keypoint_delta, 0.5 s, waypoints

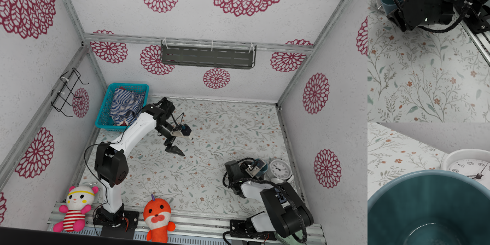R 378 916 354, 77 35 53, 57 -2 -82, 72. L 18 755 400, 74 58 -35, -42 -1 -91, 91. Camera 972, 1 82 57, 100 -1 0

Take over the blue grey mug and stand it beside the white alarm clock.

R500529504501501493490506512 L500500500498500496502500504
